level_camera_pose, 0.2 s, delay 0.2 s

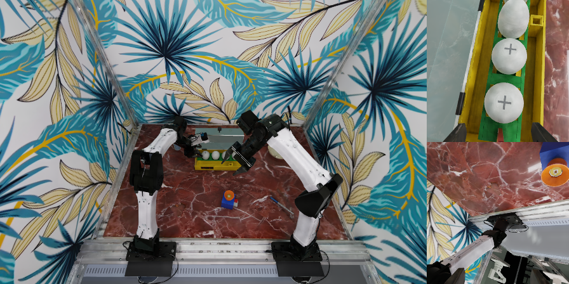R 69 603 353, -57 80 -21, 71 34 -62, 58. L -63 783 557, 63 77 10, 14 1 -99, 58. Camera 889, 1 78 62, 100 -1 0
R517651338443580479571534438058 L484696389563577510514501401058

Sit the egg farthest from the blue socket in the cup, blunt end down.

R517651338443580479571534438059 L488700389563577509514501401059
